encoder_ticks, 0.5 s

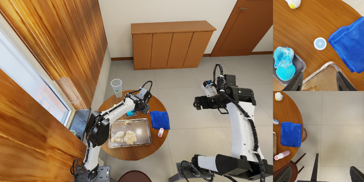R joints -12 77 97 -84 -7 -12, 272 -351 311, 46 2 -89, 3 -100 -1, 94. L joints -42 119 103 -48 -4 -6, 378 -22 125, 36 -24 -90, -58 -81 -1, 55. Camera -100 26 871, 66 0 -75, -3 -100 -3
1906,2918,3155,1089,1970,1907,94,1565,3406,3214,1501,2004,1980,55

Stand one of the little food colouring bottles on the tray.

1906,2918,3155,1089,1970,1907,94,1566,3443,3236,1549,2011,1984,54
